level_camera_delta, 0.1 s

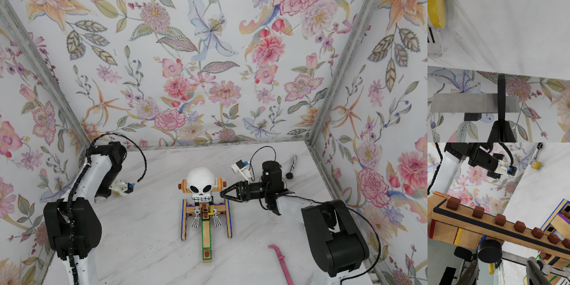R 18 693 415, -99 8 -6, 5 91 41, 46. L -467 733 448, -61 79 -9, 20 5 -98, 6. Camera 866, -2 72 70, 100 2 0

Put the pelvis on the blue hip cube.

R501507516472507497501 L537497521523485487494
